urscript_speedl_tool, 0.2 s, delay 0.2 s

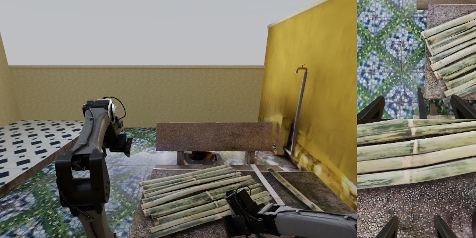R 205 604 591, -13 72 69, 98 -2 20, 50. L -248 353 692, 2 88 48, 100 -1 -3, 92. Camera 655, 0 29 96, 100 0 0

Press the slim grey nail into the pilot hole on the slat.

speedl(in_tool([-0.004, -0.002, 0.003, 0.00, -0.02, 0.00]), a=5) # right
rq_move(117) # right
speedl(in_tool([0.000, 0.000, 0.000, 0.00, 0.00, 0.00]), a=5) # left
rq_move(0) # left
